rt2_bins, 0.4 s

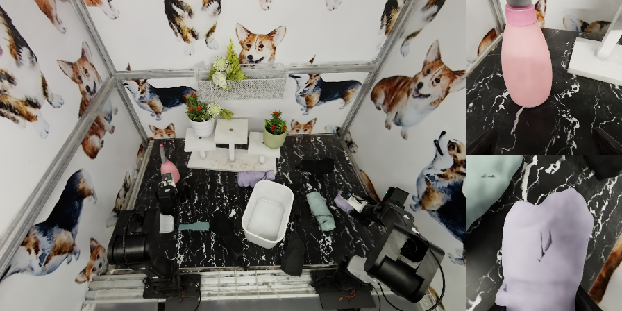R 252 -430 67, 57 5 -82, 62 -68 39, 50. L 379 343 78, 89 16 -41, 19 -98 1, 90. Camera -125 72 885, 64 0 -76, -3 -100 -2

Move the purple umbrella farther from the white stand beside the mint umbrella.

0 132 126 99 129 129 128 134 128 128 128 128 128 128 0
